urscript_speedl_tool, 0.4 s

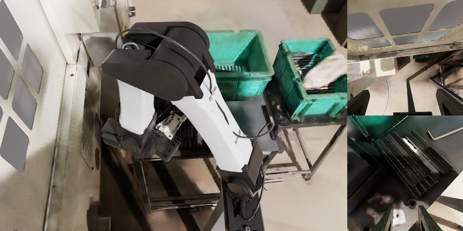R 0 715 384, 36 77 52, 77 7 -64, 36. L -116 304 -226, -49 87 1, 2 0 100, 92. Camera 776, 1 84 54, 100 -1 0

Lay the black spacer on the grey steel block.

speedl(in_tool([-0.022, 0.013, 0.028, -0.11, -0.11, 0.13]), a=5) # right
rq_move(152) # right
speedl(in_tool([0.000, 0.000, 0.000, 0.00, 0.00, 0.00]), a=5) # left
rq_move(0) # left
